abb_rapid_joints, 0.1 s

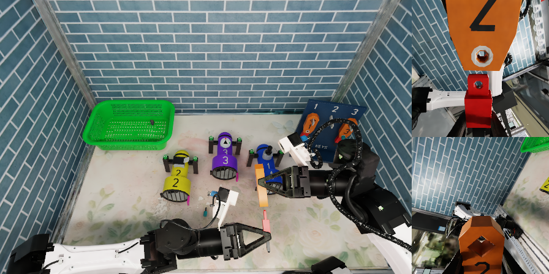R joints 20 51 65 -32 -63 49, 156 -87 392, 9 99 -14, 40 -16 -90, 40. L joints -78 65 38 38 9 -70, 53 -81 344, 5 -98 19, -38 16 91, 24. Camera -106 45 886, 63 0 -78, -1 -100 0
T_ROB_R: MoveAbsJ [20.2,51.2,64.9,-31.9,-63.3,48.7], vmax, fine, tool0;
T_ROB_R: g_MoveTo 39.7;
T_ROB_L: MoveAbsJ [-77.5,64.8,37.5,38.3,8.7,-69.9], vmax, fine, tool0;
T_ROB_L: g_MoveTo 23.5;

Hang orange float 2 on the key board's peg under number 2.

T_ROB_R: g_MoveTo 0.0;
T_ROB_L: MoveAbsJ [-77.0,64.6,37.8,38.1,8.7,-69.8], vmax, fine, tool0;
T_ROB_L: g_MoveTo 0.0;
